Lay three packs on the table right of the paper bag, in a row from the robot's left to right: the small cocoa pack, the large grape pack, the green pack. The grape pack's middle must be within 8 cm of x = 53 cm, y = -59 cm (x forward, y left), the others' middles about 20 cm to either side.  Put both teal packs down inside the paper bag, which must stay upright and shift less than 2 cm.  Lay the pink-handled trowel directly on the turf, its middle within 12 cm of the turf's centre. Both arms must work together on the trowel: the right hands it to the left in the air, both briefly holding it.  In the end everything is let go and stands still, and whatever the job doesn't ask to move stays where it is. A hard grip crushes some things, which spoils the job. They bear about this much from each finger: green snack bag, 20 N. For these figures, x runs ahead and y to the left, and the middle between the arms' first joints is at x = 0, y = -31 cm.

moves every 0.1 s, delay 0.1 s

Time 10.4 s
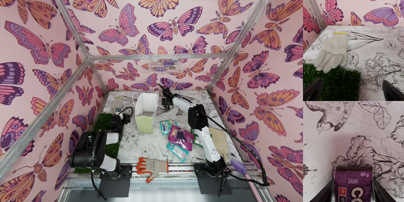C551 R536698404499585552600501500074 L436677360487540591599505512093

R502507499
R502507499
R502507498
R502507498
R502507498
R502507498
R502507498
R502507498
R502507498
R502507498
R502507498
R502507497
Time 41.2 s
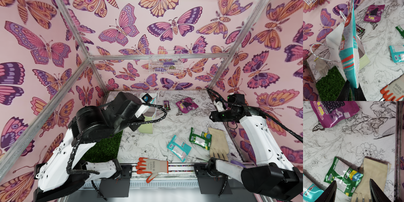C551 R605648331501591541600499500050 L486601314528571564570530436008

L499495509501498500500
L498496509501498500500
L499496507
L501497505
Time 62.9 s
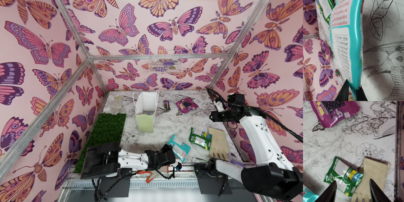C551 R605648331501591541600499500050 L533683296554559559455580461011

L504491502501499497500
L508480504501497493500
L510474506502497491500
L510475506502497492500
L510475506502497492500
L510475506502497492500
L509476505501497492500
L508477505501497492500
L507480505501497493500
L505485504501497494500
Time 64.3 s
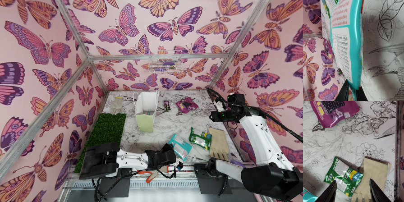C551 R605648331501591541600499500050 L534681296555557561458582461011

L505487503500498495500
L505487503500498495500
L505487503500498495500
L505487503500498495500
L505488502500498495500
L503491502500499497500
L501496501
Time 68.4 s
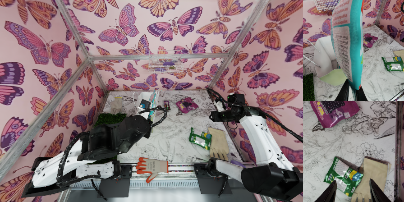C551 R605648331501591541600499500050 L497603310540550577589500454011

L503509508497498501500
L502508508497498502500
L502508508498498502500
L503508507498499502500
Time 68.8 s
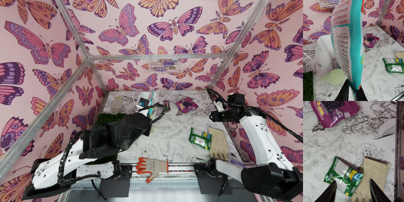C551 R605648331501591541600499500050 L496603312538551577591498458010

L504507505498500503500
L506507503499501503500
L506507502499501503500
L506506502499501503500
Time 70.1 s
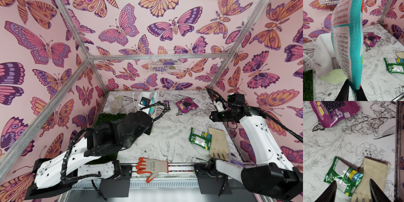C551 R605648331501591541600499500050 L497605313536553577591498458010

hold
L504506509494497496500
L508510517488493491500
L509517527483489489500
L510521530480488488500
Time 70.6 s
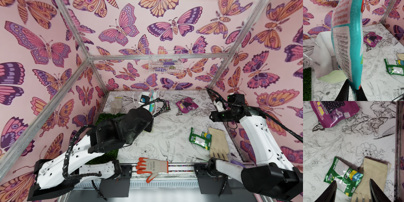C551 R605648331501591541600499500050 L497607318533557575594491466010

L506526531478487489500
L503528529476488491500
L502521516482492494500
L498524510481494497500
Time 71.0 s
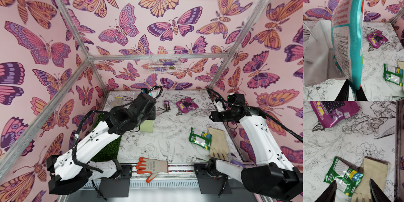C551 R605648331501591541600499500050 L498615331527570567596478485010

L494527508478494499500
L490529509475494501500
L489532506474494502500
L492532498474498503500
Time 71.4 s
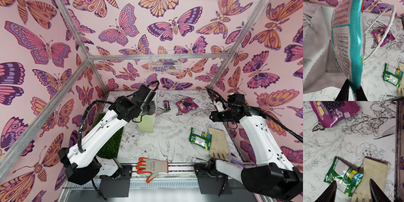C551 R605648331501591541600499500050 L496621336523581554597475497010

L493530495474499503500
L494528498477502504500
L495530499478504505500
L495534502480507507500
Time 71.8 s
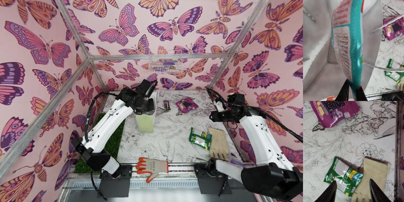C551 R605648331501591541600499500050 L495629339520591537597477504010

L495536505481510508500
L495539506483511508500
L494541505484510508500
L493542500484510508500
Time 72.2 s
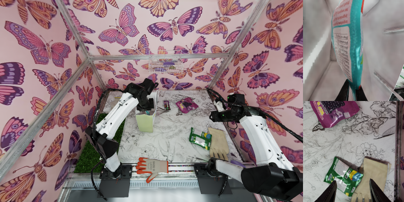C551 R605648331501591541600499500050 L494640344516596521599484501010

L492542498485509508500
L491543495485509509500
L489546493484508510500
L489547491484508510500
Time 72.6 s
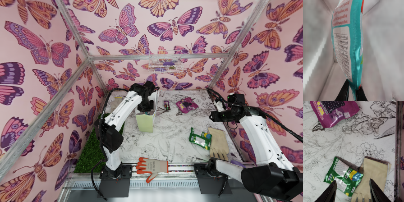C551 R605648331501591541600499500050 L492650347510599511599490495010

L489544490484507509500
L490537489486507508500
L492526489489505506500
L492522488489504505500
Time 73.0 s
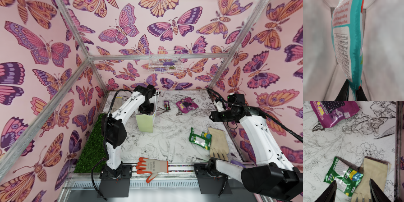C551 R605648331501591541600499500050 L492660347505600503599495490010

L492521488489503504500
L492523488489502504500
L492523488489502504500
L493522487489501504500
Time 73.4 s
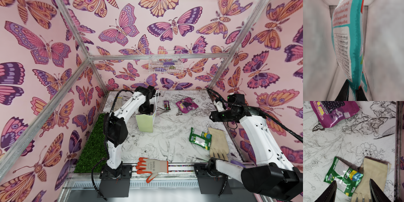C551 R605648331501591541600499500050 L491663348504600500599496489010

L493521487489501504500
L493521486489501504500
L493519486489501504500
L493516486490501504500
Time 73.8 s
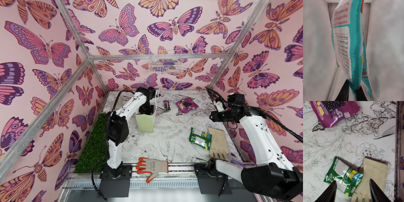C551 R605648331501591541600499500050 L491666348503600498599497489010

L493513486491501503500
L493511485491501503500
L493510485492501503500
L493509485492501503500
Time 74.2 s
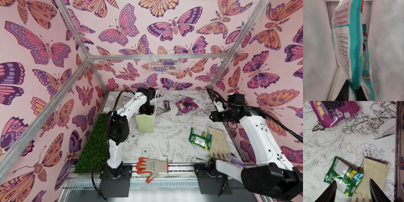C551 R605648331501591541600499500050 L491668348503600497599497488010

L493510485491501503500
L493509485491501503500
L493509485492501503500
L493509485492501503500
L492509485492501503500
L492509485491501503500
L492509485491501503500
L492509485491501503500
L493509485492501503500
L493509485492500503500
L491504482489500504518
L489499479487500505518
L491497482489499505511
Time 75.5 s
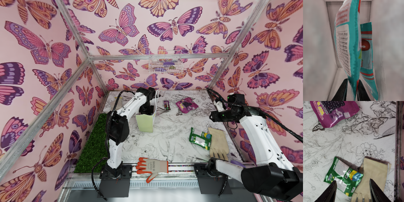C551 R605648331501591541600499500050 L491667348502600496599497488027

L492498486491498504500
L495491485497495501500
L497483485503491499500
L499471483506490496500
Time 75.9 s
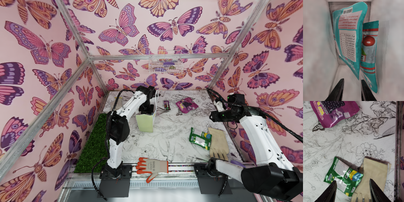C551 R605648331501591541600499500050 L491664348503600498600497491027

L500459482507491494500
L501455484508491494500
L502459485507491494500
L501460485508490495500
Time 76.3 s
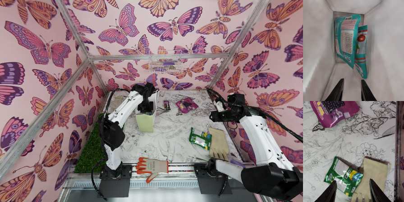C551 R605648331501591541600499500050 L492650347511599512599489499027

L500459485509489495500
L499455487514489495500
L498453490518489495500
L497455493521490496500
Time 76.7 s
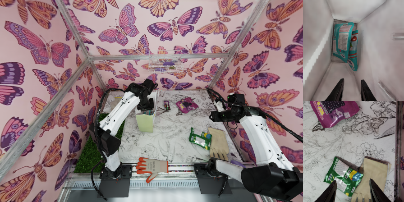C551 R605648331501591541600499500050 L494636345517595528598481505027

L497460495523492497500
L497467493523495499500
L499471492524497500500
L499476488521500502500
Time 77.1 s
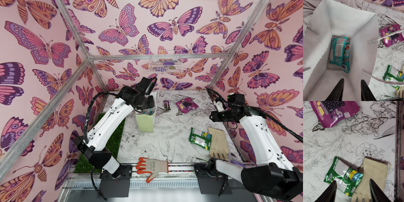C551 R605648331501591541600499500050 L495622342521583552597474502027

L499481485519502503500
L498488485514503504500
L497495486510503506500
L497499489507503506500
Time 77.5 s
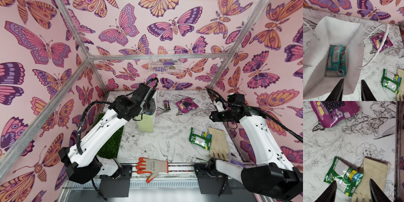C551 R605648331501591541600499500050 L497615337524572565596473494027

L497502490505503506500
L496504490504503506500
L496503490504503506500
L496504492503502505500
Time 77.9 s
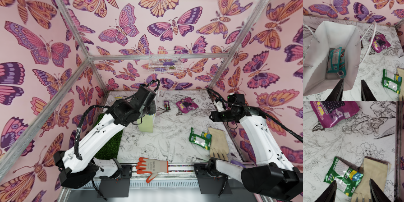C551 R605648331501591541600499500050 L497613335525569568596475489027

L497505492502502505500
L497506491501502505500
L497508492500502505500
L496509494499502504500
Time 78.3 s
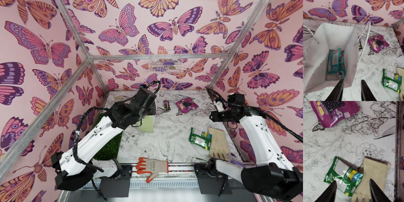C551 R605648331501591541600499500050 L498612333526567570596476487027

L495509496499501504500
L496510497499501504500
L496510496499501504500
L496510496499501504500
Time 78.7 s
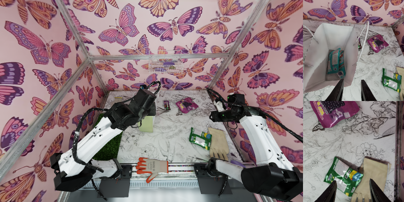C551 R605648331501591541600499500050 L498612333527566570596476486027

L496509496498500504500
L496508497499500504500
L496508497499500504500
L496508497498500504500
L496509497498500504500
L496509497498501504500
L496509496498501504500
L496509496498501504500
R500502497500502496500 L492509482498501506500
R500505494499503491500 L488510467497501507500
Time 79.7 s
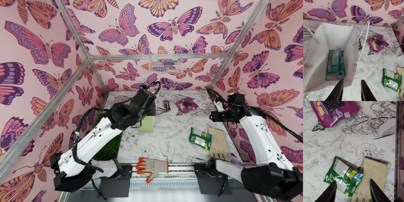C551 R605648331501591541600499500050 L498612332527566570596476486027

R500507491500505486500 L483511455496500508500
R502505492501506487500 L479513461496498508500
R497508487502506482500 L474524473493504510507
R492511483502505477500 L471536482491511513507
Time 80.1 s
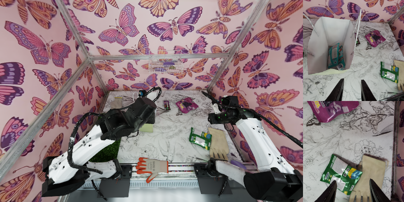C551 R603651328512591539599487499050 L496610320529567569596477481030

R487515481502502476500 L466544487490515514511
R492513482504503477500 L466545487490518513508
R496510485505505479500 L468543487491519512500
R500505490506506483500 L479534488492517510500
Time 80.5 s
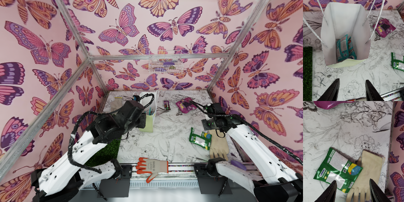C551 R594658322528587540594467506050 L483621319527575561596486475041

R498506489506504484500 L481533490493516509508
R496509485505502482500 L479535491493515509508
R492514481504499481500 L471540492493513509500
R491514480503499480495 L470539491494513509500
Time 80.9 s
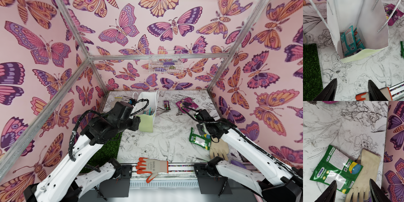C551 R588661318538581545588454510050 L473630319526579555595491469049

R493515480503499480495 L472537491494514509500
R493516480504499479500 L472538492494515509500
R501509486505501484500 L484529493495513506500
R503508487505501485500 L483528492494508505500
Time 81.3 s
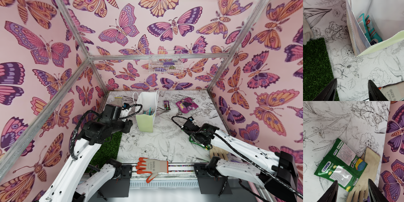C551 R581668312546575548579440517046 L461639319522583551594497465049

R501508487505500486500 L480527492494503504500
R495513482503496483500 L470532493492497505500
R498511485502497485500 L475530493492498504500
R498513484503497484500 L486523493494501503500
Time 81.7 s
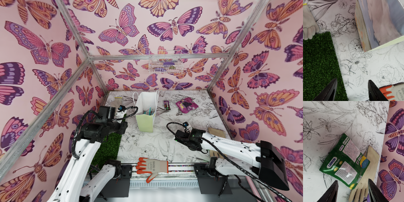C551 R576673308551569551571433520046 L453645319516586549595501469049

R495515483505495482500 L494518493495502501500
R497513485504495482500 L498515493495503500500
R498513488506494482500 L500513493495502499500
R500509492507495484500 L502512492495503499500
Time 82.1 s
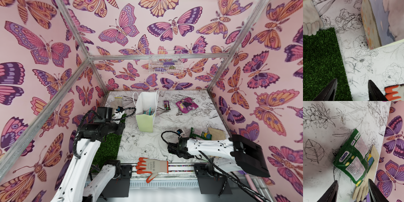C551 R572680303557562554561424524046 L450646319514587548595502469049

R499509493506493483500 L504512492495503499500
R501504496506494486500 L504512492495503499500
R503502500505495487500 L503512492495502499500
R504502503504495487500 L503512492495502499500
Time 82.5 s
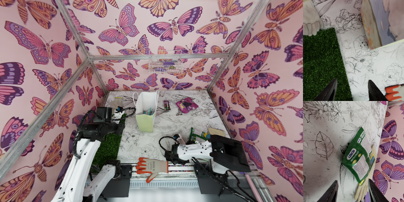C551 R570685300560554559550417525046 L450646319514587548595502469049

R504503504503494486500 L503512492495502499500
R502502504503494487500 L503512492495502499500
R501501504503493489500 L503512492495502499500
R501500504503494489500 L503510493496502499500
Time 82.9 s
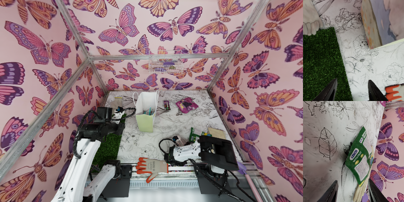C551 R570689300564548560540413527046 L450648318514587547595502468049

R500499504502494490500 L503506494497502499500
R501499504502494490500 L502503496
R501496504502495492500 L501502496
R501494504502495493500 L501502496
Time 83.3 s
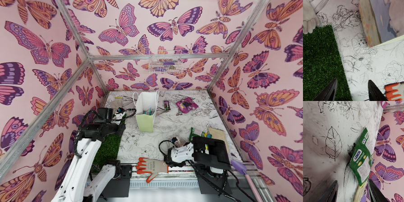C551 R570691300564545562536411528046 L451649318515588546594501467049

R502493503502496493500 L501502496
R502492503502496493500 L500502496
R502492503502496493500 L500502496
R502492503502497494500 L500502496
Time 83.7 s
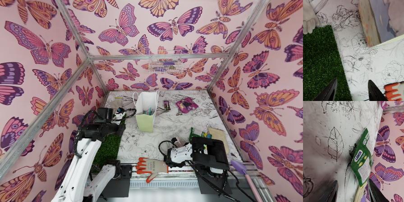C551 R570691300564545562535411528046 L451649318516588545594501467049

R502492504502497494500 L500502496
R503492503502497494500 L500502497
R503492503502497493500 L500502497
R503492503502497493500 L500501498
R503492503502497493500 L500501498
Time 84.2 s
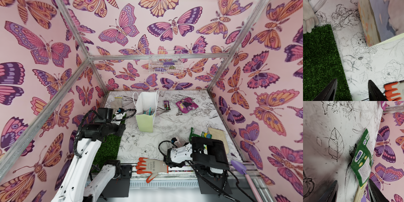C551 R570691300564545562535411528046 L451649317516588545594500466049

R503491503502497494500
R504491503502497494500
R504491503502497494500
R504492502501497494500
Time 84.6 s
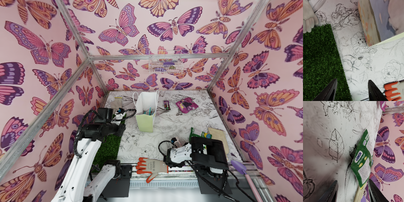C551 R569691300564544563535410528046 L451649317516588544594500466049

R504492502501498494500
R505492502501498494500
R504492502501498494500
R504492502501498494500
R505492502501498494500
R507495504501498494500
R509497506501498494500
R512499508501498494500
R514502509500498494500
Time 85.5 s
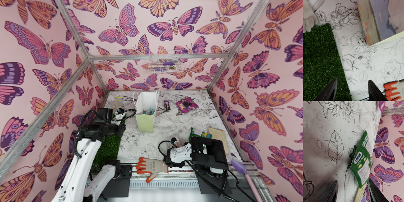C551 R570691301563543564534410527046 L451649317516588544594500466049

R514503510500498494500
R512503511500498495500
R513502512500497495500
R514502513500498496500
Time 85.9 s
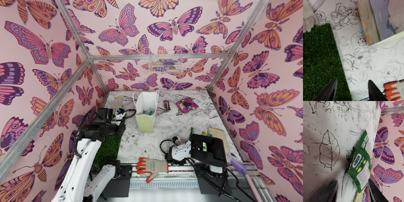C551 R573692304565542564532409527045 L451649317516588544594500466049

R515502514500498497500
R514502515
R513502515
R512502515
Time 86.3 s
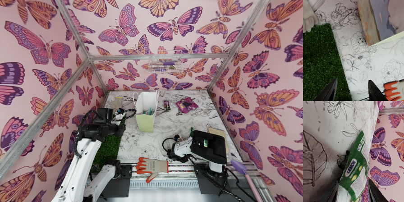C551 R579692308566539564529408527045 L451649317516588544594500466049

R508502511499498501495
R503502506499498501495
R500501503500498501494
R500499502500498500494
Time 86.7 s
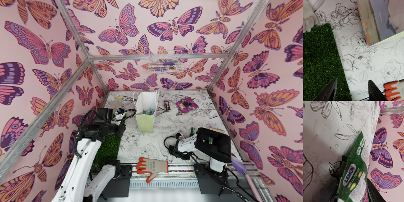C551 R580693310565540564529409528039 L451649317516588544594500466049

R501499501501499500494
R502498501500499500494
R503497500500499499494
R504497500500499499494
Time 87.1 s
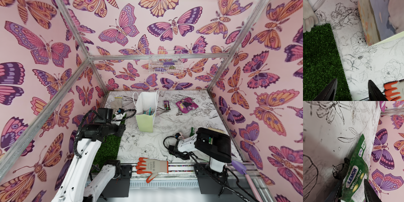C551 R579694311564541565531409528030 L451649317516588544594500466049

R504496500500500498494
R505496499500500498494
R504495499500500498494
R504495500500500498494
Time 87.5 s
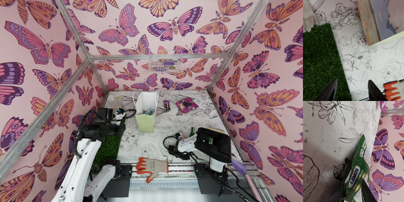C551 R579694311564541565531409528022 L451649317516588544594500466049

R504495500500500498495
R504495499
R504495499
R504495500
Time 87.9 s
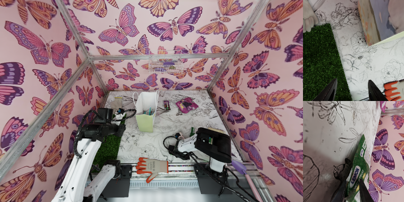C551 R579694311564541565531409528018 L451649317516588544594500466049

R504495500
R505495499500500498495
R504494499500500498495
R504494500500500498494
R504493500500500498494
R504493500500500498495
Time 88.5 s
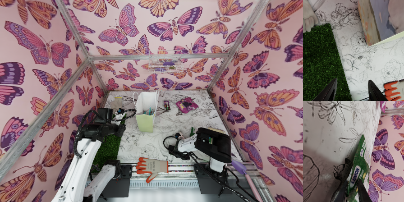C551 R579694311564541565531409528014 L451649317516588544594500466049

R504492499500500498495
R504492499500500498495
R504492499500500498495
R505491500500500498507
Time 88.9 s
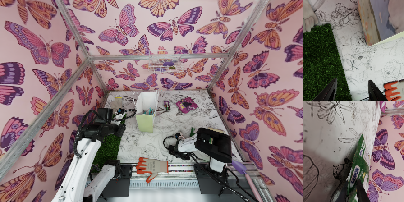C551 R579694311564541565531409528011 L451649317516588544594500466049

R505491500
R505488499
R505486499499500497500
R504478498499500496500
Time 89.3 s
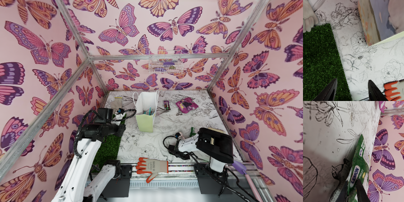C551 R579693311563542565533409527012 L451649317516588544594500466049

R503470496499499496500
R503465495499499496500
R504463494499500495500
R505463494498500494500
